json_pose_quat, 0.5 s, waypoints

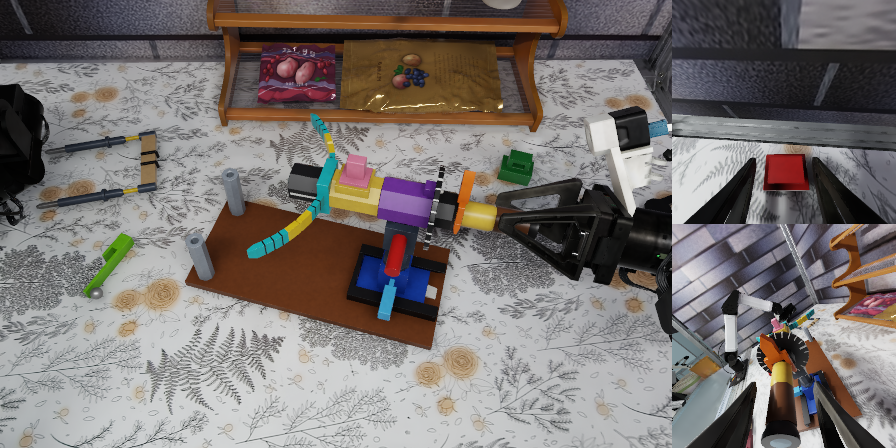R 282 -177 180, 28 96 -2, 82 -25 -52, 60. L 385 519 34, -8 87 -49, 100 9 -2, 60. Camera -30 4 590, 59 -2 -81, -2 -100 1
{"right": {"position": [0.282, -0.177, 0.180], "rotation": [0.555, -0.665, -0.258, -0.428], "gripper": 0.060}, "left": {"position": [0.385, 0.519, 0.034], "rotation": [0.379, -0.585, -0.633, -0.338], "gripper": 0.060}}

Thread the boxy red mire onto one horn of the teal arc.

{"right": {"position": [0.275, -0.174, 0.173], "rotation": [0.545, -0.659, -0.278, -0.438]}, "left": {"position": [0.389, 0.521, 0.029], "rotation": [0.364, -0.589, -0.638, -0.336], "gripper": 0.061}}
